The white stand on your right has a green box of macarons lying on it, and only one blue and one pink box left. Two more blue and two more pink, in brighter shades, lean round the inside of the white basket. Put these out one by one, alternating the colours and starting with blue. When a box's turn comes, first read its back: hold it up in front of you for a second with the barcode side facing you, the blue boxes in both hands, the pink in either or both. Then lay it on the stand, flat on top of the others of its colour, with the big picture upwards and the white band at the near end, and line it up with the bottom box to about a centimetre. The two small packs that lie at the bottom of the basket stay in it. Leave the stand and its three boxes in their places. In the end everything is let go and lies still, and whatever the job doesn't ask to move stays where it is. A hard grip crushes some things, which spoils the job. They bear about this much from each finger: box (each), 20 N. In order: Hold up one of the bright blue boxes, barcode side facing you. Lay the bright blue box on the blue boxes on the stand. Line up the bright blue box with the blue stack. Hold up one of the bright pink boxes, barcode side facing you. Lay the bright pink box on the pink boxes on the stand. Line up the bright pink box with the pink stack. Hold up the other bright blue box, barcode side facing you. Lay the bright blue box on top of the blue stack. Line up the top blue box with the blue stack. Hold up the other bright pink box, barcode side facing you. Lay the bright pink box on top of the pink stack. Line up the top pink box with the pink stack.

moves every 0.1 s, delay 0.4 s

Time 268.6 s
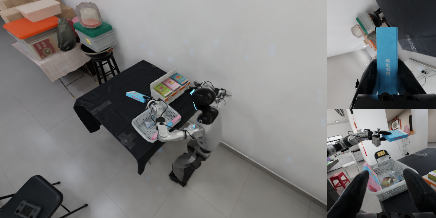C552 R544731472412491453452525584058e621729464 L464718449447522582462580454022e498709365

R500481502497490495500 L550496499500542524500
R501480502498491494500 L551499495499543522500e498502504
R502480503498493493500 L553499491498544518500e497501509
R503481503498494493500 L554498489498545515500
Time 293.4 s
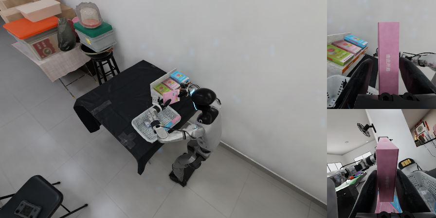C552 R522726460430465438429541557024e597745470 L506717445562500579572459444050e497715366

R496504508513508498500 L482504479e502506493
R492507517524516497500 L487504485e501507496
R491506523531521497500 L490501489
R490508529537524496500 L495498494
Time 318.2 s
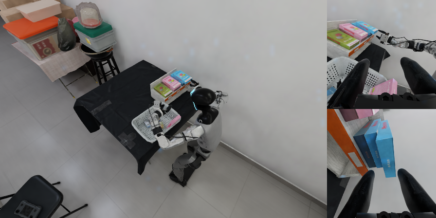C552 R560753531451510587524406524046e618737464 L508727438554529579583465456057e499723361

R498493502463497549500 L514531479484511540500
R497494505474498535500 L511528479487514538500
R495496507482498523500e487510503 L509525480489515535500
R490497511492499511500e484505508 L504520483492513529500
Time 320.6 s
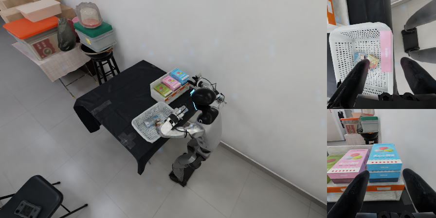C552 R559745531433515572573501568057e616745461 L522748424503591542563531429057e499702369

hold
hold
hold
L500509504
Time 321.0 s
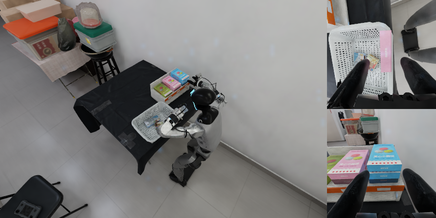C552 R559744531433514572573501568057e616745461 L522748424503591542563531429057e499702369

L500518509
L500528512500499500495
L498529516501498501495
L498527515501498501491
L498523513501499501491
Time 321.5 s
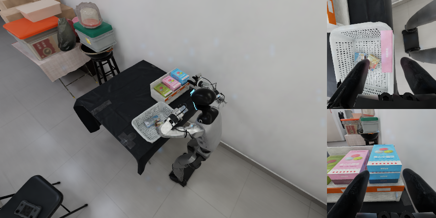C552 R559744531433514572573501568057e616745461 L522751425504591542563530428057e498703371

L497517509501499501491
L498512507501500501491
L499506505501500501491e500499503
L500502503501500501491e500497502
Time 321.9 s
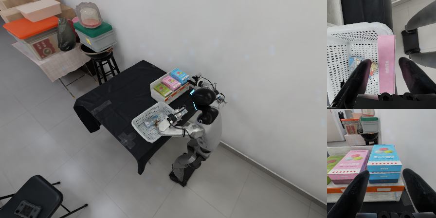C552 R559744531433514572573501568057e616745461 L523761429503591542564530430046e497709377

L500500501500500500491
L501501499500501500491
L501500500500501500491
L500499500501501500491
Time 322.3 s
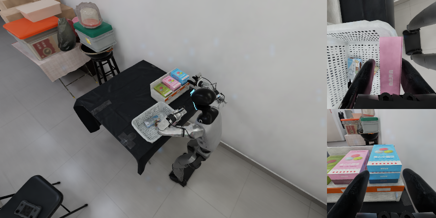C552 R559744531433514572573501568057e616745461 L522763431502590543564532430034e496711379

L500499501501500500491
L500499501501500501491
L501500501500501500491
L501500499499500500495
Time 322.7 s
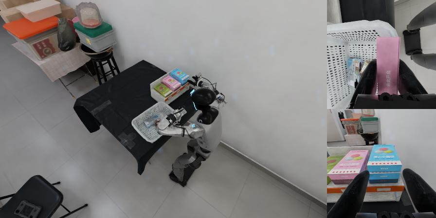C552 R559744531433514572573501568057e616745461 L522764431503591542565530430023e496711379

L501500499500500500495
L500499501501500500495
L501500500500500500506
hold
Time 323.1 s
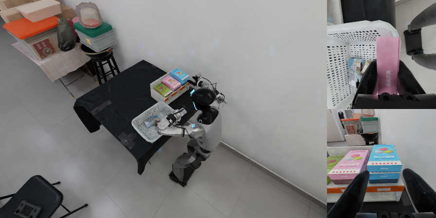C552 R559744531433514572573501568057e616745461 L522764431503591542564531430022e496711379

hold
hold
hold
R493498494498493501500 L499489499499501500500
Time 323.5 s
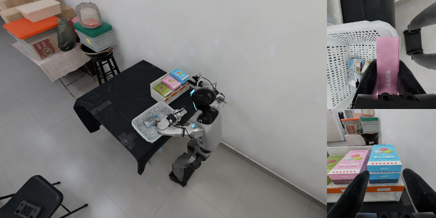C552 R559744531433514572573501568057e616745461 L522763431502590543564532430022e496711379

R486495488496487502500 L498478498498501500500
R477491477493476504500 L490464505503505510500
R472488469491470506500 L483458512509508519500
R472485465490468508500 L478462524518512529500
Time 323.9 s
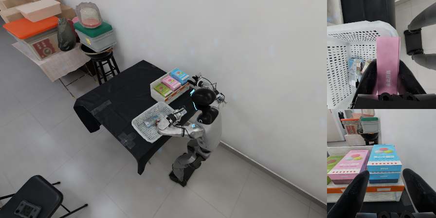C552 R558744531432514571572501569057e616744461 L522763431502591542564531430022e497709379

R475485464489469508500 L476469533524515533500
R479487463488470507500 L479476537527517533500
R482486462488471506500 L482475540531519533500
R485486462489472505500 L487475536532521530500
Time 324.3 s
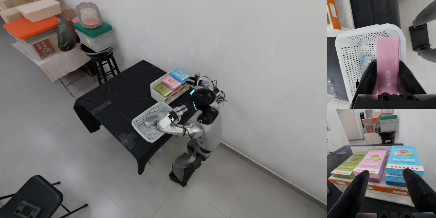C552 R550739522412515545547510588057e616740464 L518750435491586551550548428022e498703378

R487486463489473505500 L492475532532522528500
R490486464489474505500 L497478524531524526500
R492486464489474505500 L501479519531526526500
R495486464489475504500 L503479510529529528500
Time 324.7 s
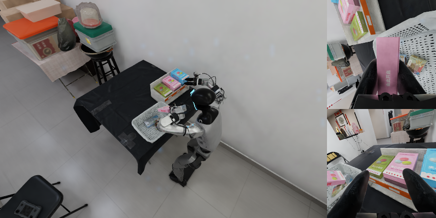C552 R543733509401511510513524596057e614736467 L512742447477558578512582444022e498702377

R497487465489476503500 L507480503527531529500
R499487467490478502500 L510483495522533531500
R500487469490478502500 L511487489519534532500
R501487470491479502500 L510489483514535533500
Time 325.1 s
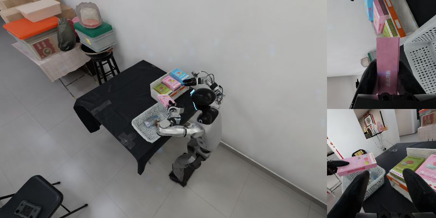C552 R539728496403505478481534592057e611732470 L511735454491520598474594479022e498704372

R502487472491480502500 L510489480511536533500
R503488473491481501500 L509491478506535531500
R504488475492482501500 L508494478502533528500
R504491480493485500500 L505496480499527523500
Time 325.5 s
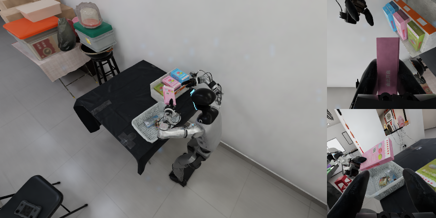C552 R539723485412499453457541580057e608730473 L514729452528497596442579519022e499703368

R503492484494487500500 L503497482497522519500e502493504
R502493489495491500500 L500497486496515513500e501496502
R502495492496494501500 L499495491497510509500
R502497496497497500500 L498496496499505505500
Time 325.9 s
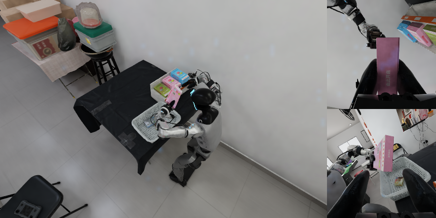C552 R540719476424494436441547566057e605728474 L517725444563507577433555550022e500700368

R501497498 L499496499501502503500
R500498500 L499497500
R500498500 L499496501
L499496501
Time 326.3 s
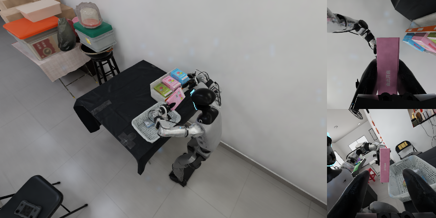C552 R540717473429491430436549559057e604727475 L517726440572519566435551557022e500698369

R500498501 L499496501
L499496501
L499497501
L499498501
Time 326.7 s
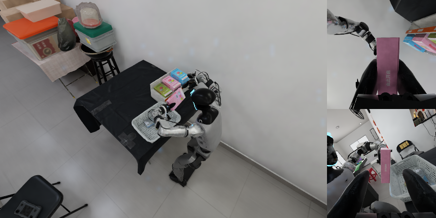C552 R541717473430491429435550558057e604727475 L517726440573519566435550557022e500698369

hold
hold
hold
hold
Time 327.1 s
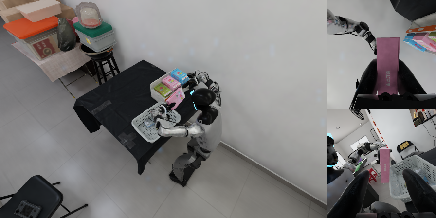C552 R541717473430491429435550558057e603728475 L517725440572519566434549558022e500698369

R493500492
R485500484500500501500
R479499475500500502495
R477498473500500502495
R479497475500500502491
R482498478500500501491
R487500483500500500491
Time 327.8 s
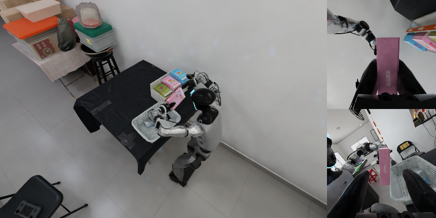C552 R536717469430490430435550557055e602730475 L517725440572519566434549558022e500698369

R490501487500500500491
R494500493500500500491
R497500496500500500491
R499500498500500500491
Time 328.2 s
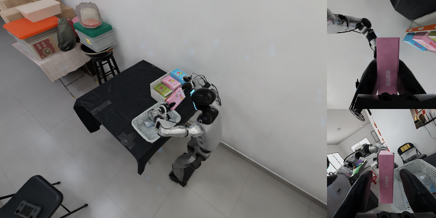C552 R530717462430488430434549557044e599734475 L517725440572519566434549558022e500698369

R500501498500500500491
R500501499500500500491
R500501499500500500491
R500500500500500500491
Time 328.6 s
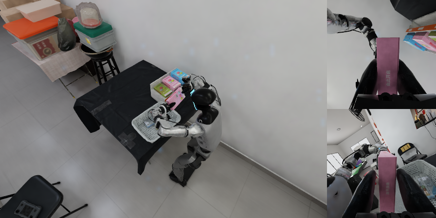C552 R529716460430488430434549557031e598735475 L517725440572519566434549558022e500698369

R500500500500500500495
R500500499500500500495
R500500500500500500495
R500500500500500500506
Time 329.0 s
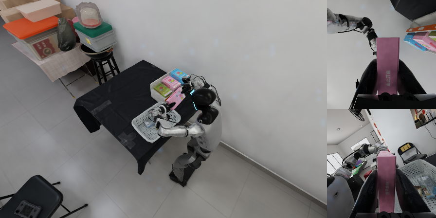C552 R528717460430488430435549557024e598735475 L517725440572519566435549558022e500698369

hold
hold
L500500500500500500525
L500500500500500500525
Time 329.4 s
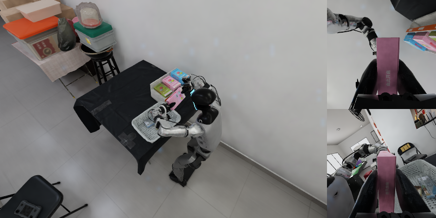C552 R528717460430488430435549558024e598735475 L517725440572519566435549558022e500698369

L500500499499501500517
hold
hold
L501502499
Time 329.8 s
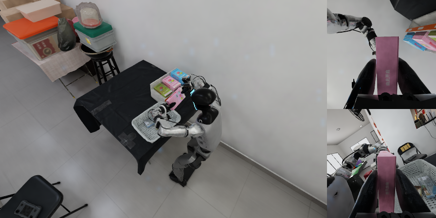C552 R528717460430488430435549558024e598735475 L517725440572519567434549557044e500698369

L501502499
L493500493500500500511
L486498486500500500511
L477497479500499500506
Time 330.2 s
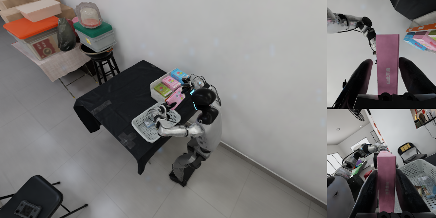C552 R528717460430488430435549557024e598735475 L517724440572519566434549558046e500698369

L474497477
R497501504506504500500 L476496479
R494503509512508500500 L479497481
R490506518523515500500 L485498486
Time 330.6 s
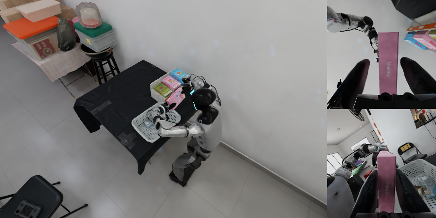C552 R528717460430488430435549557024e599735475 L513723437573518566435549558056e500698367

R488505525530520501500 L488499490
R486506531536523502500 L494500494
R486506534539523502500 L496501497
R487507537540523501500 L498502498
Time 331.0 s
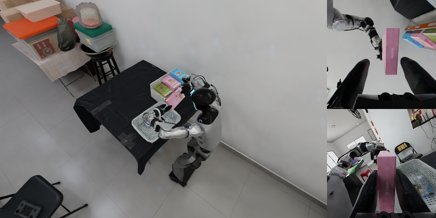C552 R527718462425496434439543567024e599733475 L506721430573518566435549558056e501698365

R488507539541523501500 L499502499
R490508539542522501500 L499502499
R491509541542522501500 L499502499
R494509542543522501500
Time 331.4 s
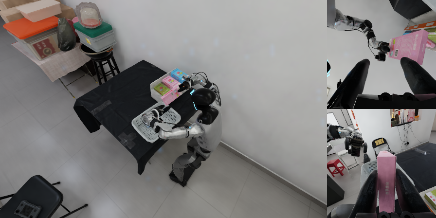C552 R522721473411519459460507591024e601729475 L505721429573518566435549558056e501698364

R495508543543521501500
R499509543544520501500
R502509543545519501500
R507515543545519499500
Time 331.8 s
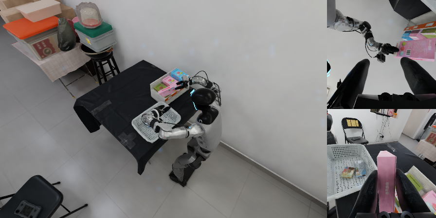C552 R519724485405530494482463591024e603727475 L505721429572518567435549558056e501698364

R511518543546518499500 Le498505499
R516523540544515497500 Le498506499
R519525536542513496500
R519521529536509496500 L500497501
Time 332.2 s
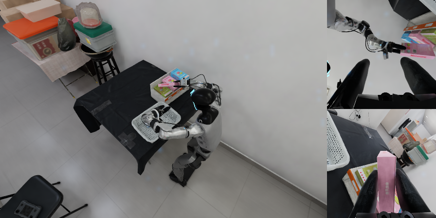C552 R519730499408525529500424565024e606728474 L505721429572518567434549557056e501699364

R517517522531507496500
R513510514523504497500
R510506509517502497500
R506501505510501499500
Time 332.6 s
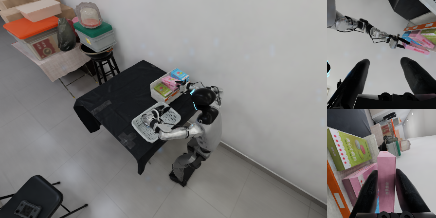C552 R525740512415511551502403524024e608730472 L505722429572518567435549558056e501700364

R503498503506500500500
R502496502503501500500
R502496501
R502495501
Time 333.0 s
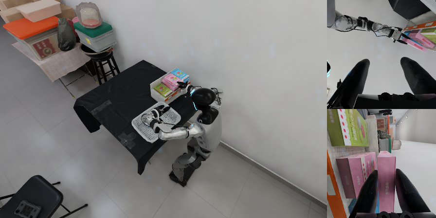C552 R529744515417504555499400505024e608732472 L505721429572518567434549558056e501700364

R501495501
R501495502
R501496501
R500497501
